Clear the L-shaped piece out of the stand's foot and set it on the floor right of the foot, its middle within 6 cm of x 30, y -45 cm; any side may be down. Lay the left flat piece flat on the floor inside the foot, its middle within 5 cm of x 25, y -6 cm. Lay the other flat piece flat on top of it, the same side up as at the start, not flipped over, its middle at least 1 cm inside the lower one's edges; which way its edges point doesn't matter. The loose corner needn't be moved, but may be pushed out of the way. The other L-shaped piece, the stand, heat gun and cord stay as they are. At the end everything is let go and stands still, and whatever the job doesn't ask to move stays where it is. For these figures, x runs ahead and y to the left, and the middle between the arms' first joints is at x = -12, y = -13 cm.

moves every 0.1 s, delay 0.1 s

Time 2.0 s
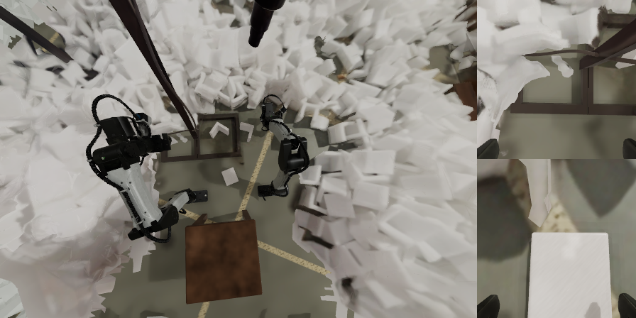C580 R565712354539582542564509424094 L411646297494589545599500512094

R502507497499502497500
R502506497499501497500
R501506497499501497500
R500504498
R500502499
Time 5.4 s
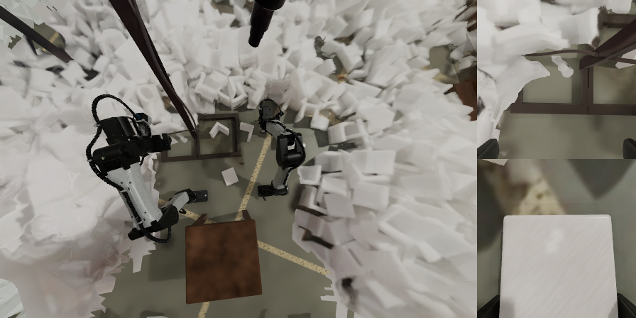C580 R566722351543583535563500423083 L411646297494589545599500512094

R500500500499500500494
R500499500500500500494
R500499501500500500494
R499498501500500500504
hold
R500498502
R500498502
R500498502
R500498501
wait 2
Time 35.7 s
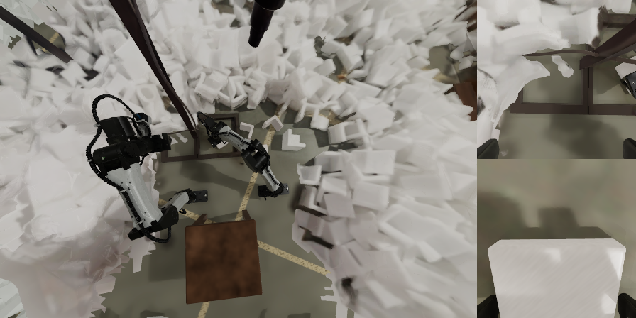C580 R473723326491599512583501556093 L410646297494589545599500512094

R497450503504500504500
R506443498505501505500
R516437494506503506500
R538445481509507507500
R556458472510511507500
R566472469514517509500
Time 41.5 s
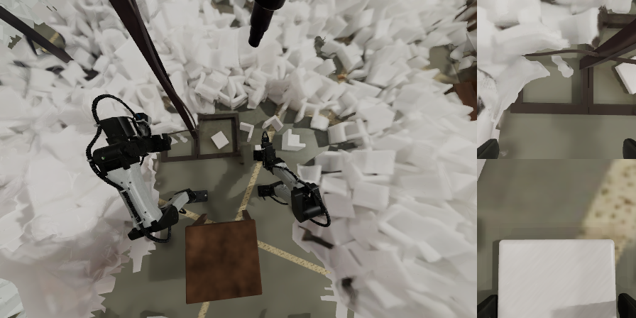C580 R545722305495587549600501508089 L411646297494589545599500512094

R500500500500500500489
R500500500500500500493
R500500500500500500493
R500500500500500500493
R500500500500500500504
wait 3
R500492500
R500483500
R500463500500498500500
R499445501
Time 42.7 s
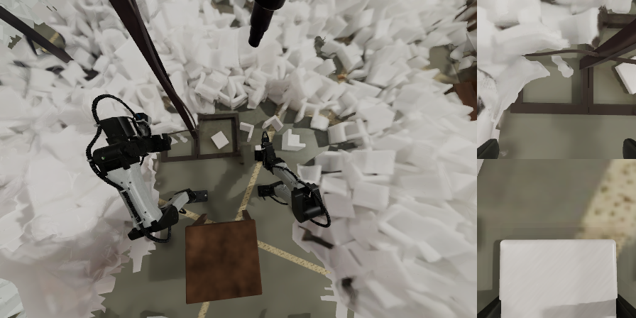C580 R545721305496588547600501508080 L411646297494589545599500512094

R494432502501494500500
R492432497498492499500
R473448497494489498500
R455462499493487498500
R436480503493484498500
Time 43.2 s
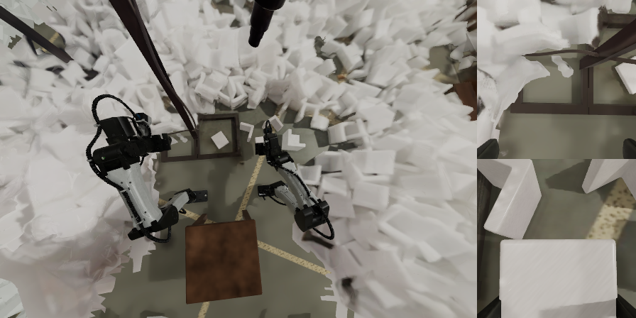C580 R539694311490585552599502516080 L411646297494589545599500512094

R431492508494486497500
R430500514496488498500
R429502519499489499500
R429506523502489500500
R427509526503489501500
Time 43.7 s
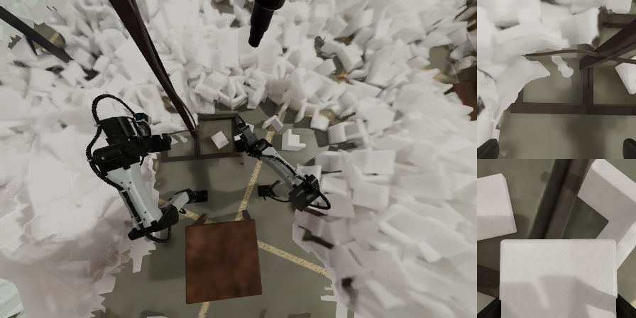C580 R508695315481590540592502540080 L411646297494589545599500512094

R425512529505489502500
R424515530505490503500
R434519525505491503500
R444521521505492503500
R462520514504494503500
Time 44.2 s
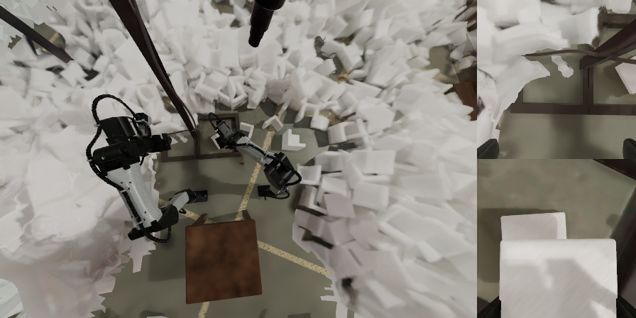C580 R481706323476590536585501552080 L411646297494589545599500512094

R473517511504496503500
R481511508504498503500
R485508507504498503500
R487507505504498503500
R490509503503498502500
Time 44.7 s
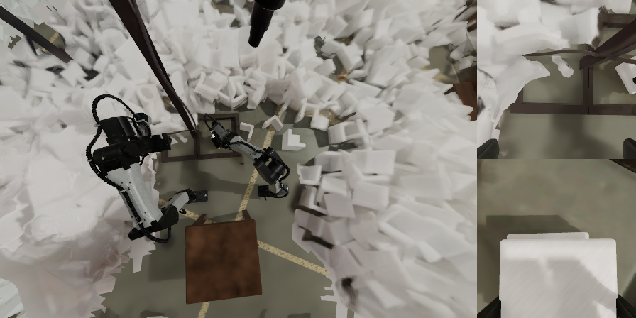C580 R475713326474589537584502555080 L411646297494589545599500512094

R493512501
R495516499
R497515497
R497512496
R497509497
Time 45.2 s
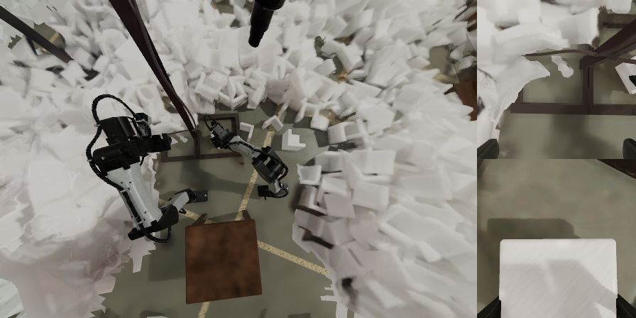C580 R473715327473588539584502555080 L411646297494589545599500512094

R497508497
R497508496
R498508496
R498508496
R499505498
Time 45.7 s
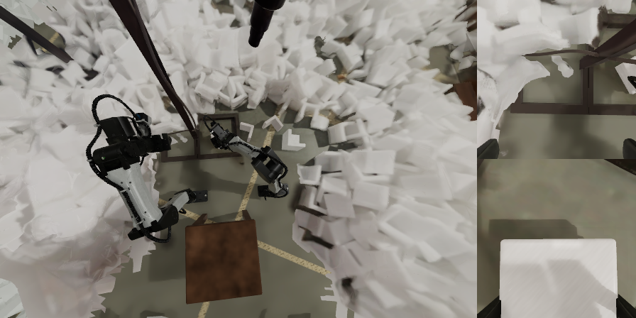C580 R472716327472588538583502556080 L411646297494589545599500512094

hold
hold
hold
hold
R501497501501501500515
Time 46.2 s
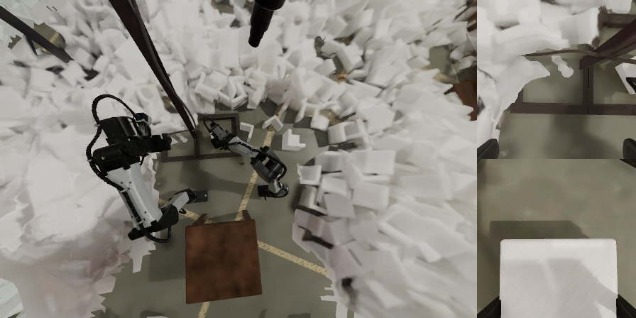C580 R472717326472588538583502556080 L411646297494589545599500512094

R500494501501501501515
R499485502503501502510
R498476503504501504500
R499461502504500504500
R501446501504501504500
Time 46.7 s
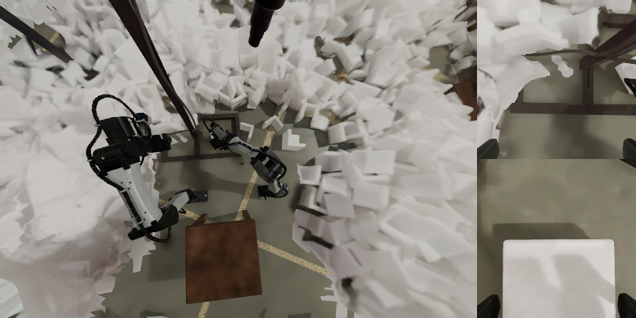C580 R472717326472588538583502556093 L411646297494589545599500512094

R512430490504501504500
R523418480504501504500
R527424475503501503500
R531442471
R528470474
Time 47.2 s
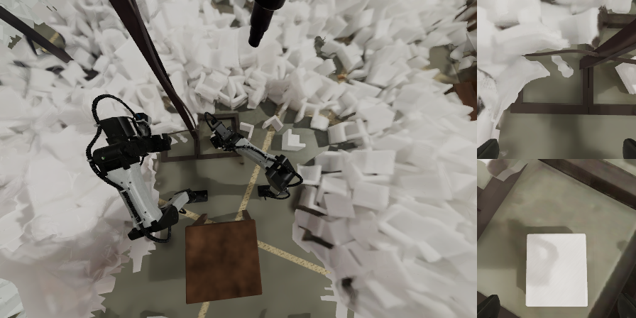C580 R476694323467584543582504557093 L411646297494589545599500512094

R525488478497501496500
R519493485497501496500
R513490490
R509485493
R508484494
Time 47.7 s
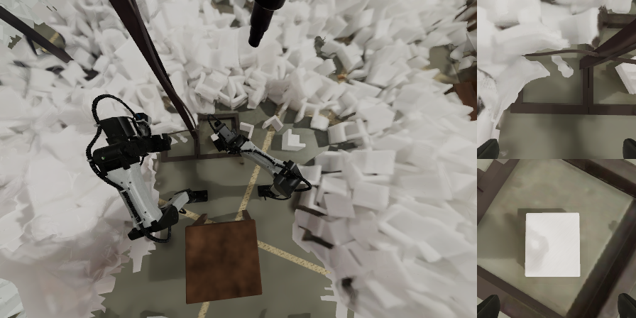C580 R481693318470586540582503557093 L411646297494589545599500512094

R507484495
R507483495
R505485496
R504491498
R502497500
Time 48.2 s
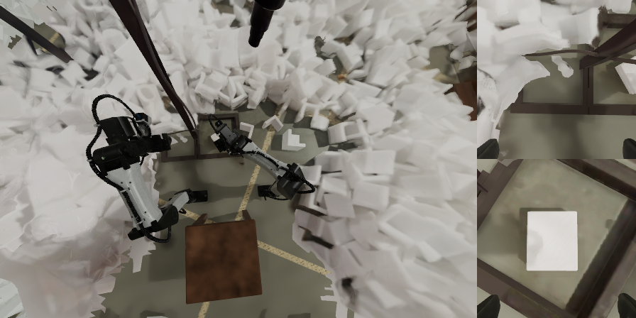C580 R482689316469586541582503557093 L411646297494589545599500512094

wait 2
R499500502
R498500502
R498499502
R498499502
R498499502
R498500502
R498499502
R498499502
